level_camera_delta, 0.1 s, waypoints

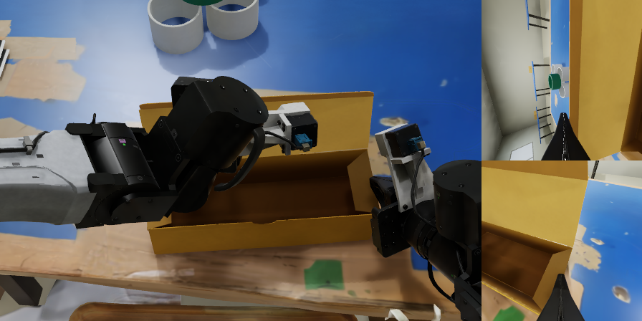R 164 663 372, -35 51 78, 91 0 41, 0. L -27 556 436, 18 42 89, 1 90 -43, 0. Camera 742, -1 85 53, 100 1 0

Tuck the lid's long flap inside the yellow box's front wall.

R502508496496499499500 L502504498514500500501
